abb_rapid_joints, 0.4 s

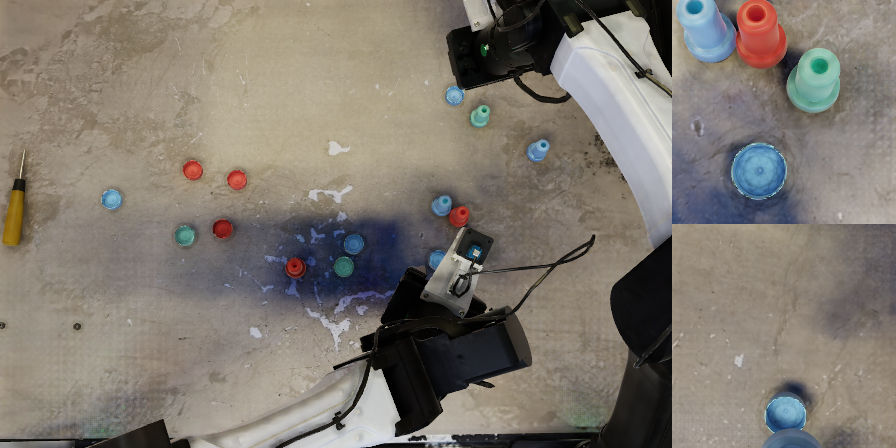R joints 14 128 115 -57 -1 -1, 497 -172 96, 30 9 -95, 26 -97 -1, 16. L joints -71 117 78 -21 -26 -37, 226 -123 48, 55 -28 -79, -46 -89 -1, 49. Camera 155 11 752, 21 -1 -98, -2 -100 1
T_ROB_R: MoveAbsJ [14.3,128.1,114.9,-57.3,-1.0,-0.5], vmax, fine, tool0;
T_ROB_R: g_MoveTo 16.3;
T_ROB_L: MoveAbsJ [-71.3,116.7,77.5,-21.1,-25.8,-37.0], vmax, fine, tool0;
T_ROB_L: g_MoveTo 49.0;

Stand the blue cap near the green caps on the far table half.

T_ROB_R: MoveAbsJ [14.6,129.9,112.9,-55.5,-0.5,0.2], vmax, fine, tool0;
T_ROB_R: g_MoveTo 1.8;
T_ROB_L: MoveAbsJ [-70.8,116.4,77.2,-20.7,-26.2,-36.1], vmax, fine, tool0;
T_ROB_L: g_MoveTo 49.9;
